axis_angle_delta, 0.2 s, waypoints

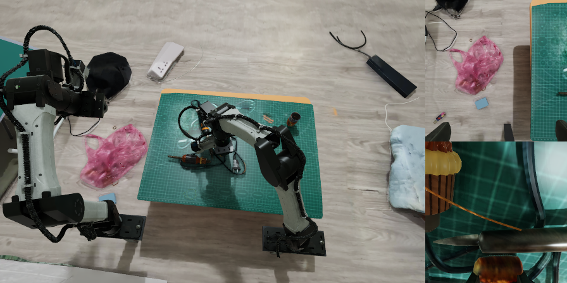R 308 -49 22, 0 -8 -100, 97 25 -2, 29. L 280 358 302, 46 0 -89, 2 -100 1, 94. Camera -133 -30 942, 46 2 -89, 8 -100 2

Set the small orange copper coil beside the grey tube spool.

right position: 0.7 0.2 5.5; rotation: 0.45 -0.44 -0.77 1.2; gripper: 0.0
left position: 0.0 0.0 0.0
